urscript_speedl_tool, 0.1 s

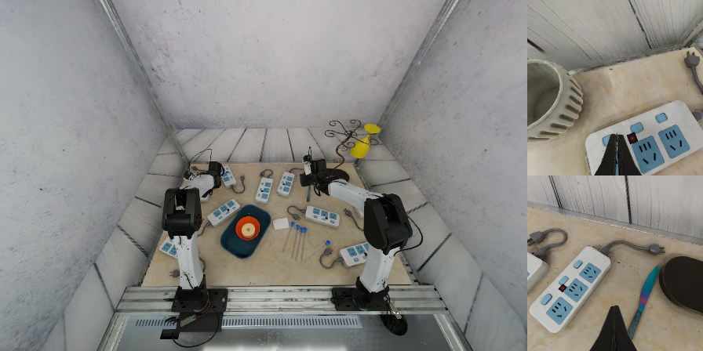R 218 676 583, -14 65 74, 97 -5 23, 0. L -363 724 535, -72 64 28, 31 -7 95, 0. Camera 801, 0 75 66, 100 0 0

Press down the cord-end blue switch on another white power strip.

speedl(in_tool([0.063, -0.080, 0.093, 0.12, -0.17, -0.11]), a=5) # right
rq_move(255) # right
speedl(in_tool([0.076, -0.028, -0.076, 0.04, -0.03, 0.05]), a=5) # left
rq_move(255) # left
